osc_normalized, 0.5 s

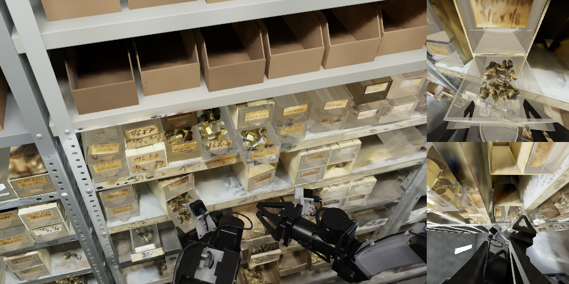R 322 -1 122, 74 67 -5, -4 -3 -100, 36. L 395 160 20, 89 27 -36, 31 -95 3, 83. Camera -183 255 979, 65 -17 -74, -25 -97 0

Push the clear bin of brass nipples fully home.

[0.000, 0.000, 0.000, 0.000, 0.000, 0.000, 0.22, 0.024, 0.084, 0.008, 0.018, -0.011, -0.167, 0.09]
